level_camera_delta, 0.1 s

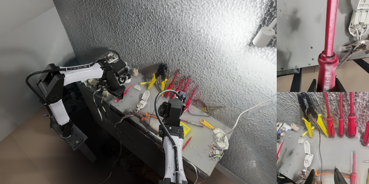R 141 796 436, 5 57 82, 88 37 -31, 26. L -105 890 540, 23 97 -8, 76 -23 -61, 23. Camera 986, 0 84 54, 100 0 0

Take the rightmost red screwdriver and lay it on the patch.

R578516497492525468501 L470522539507500528487
